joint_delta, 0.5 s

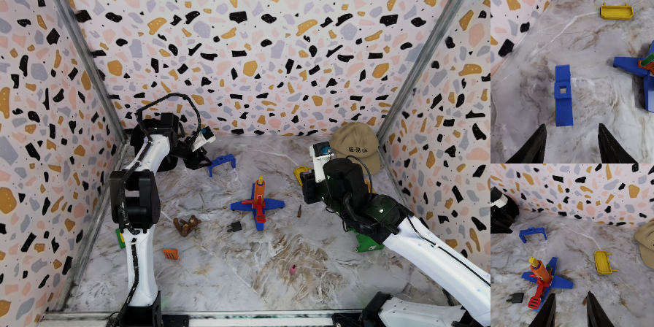R joints 40 67 66 -32 20 12, 310 -124 296, 85 23 -48, 27 -96 1, 29. L joints -1 131 115 -51 40 56, 523 185 128, 30 -66 -69, -91 -41 -1, 52. Camera -139 70 867, 65 -3 -76, -2 -100 3

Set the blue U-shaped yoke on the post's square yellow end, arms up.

R500500500500500500501 L512517480538483484499
